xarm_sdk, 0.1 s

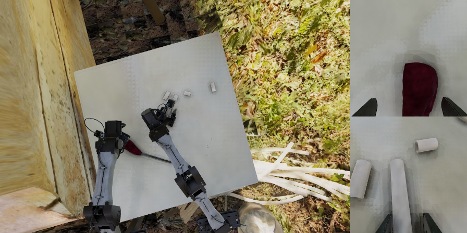R 600 -117 15, 57 -53 -62, -64 -77 8, 36. L 472 179 50, 6 16 -99, 78 -62 -5, 76. Camera 396 -93 1056, 15 -3 -99, -20 -98 0
right.set_servo_cartesian([600.1, -117.1, 15.0, 172.9, -51.0, -34.1])
right.set_gripper_position(332)
left.set_servo_cartesian([471.9, 179.3, 50.0, -177.1, -9.3, 51.0])
left.set_gripper_position(697)

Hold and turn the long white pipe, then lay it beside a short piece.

right.set_servo_cartesian([597.9, -109.3, 52.9, 176.1, -51.6, -35.9])
right.set_gripper_position(334)
left.set_servo_cartesian([480.5, 177.6, 100.6, -179.8, -10.7, 51.4])
left.set_gripper_position(704)
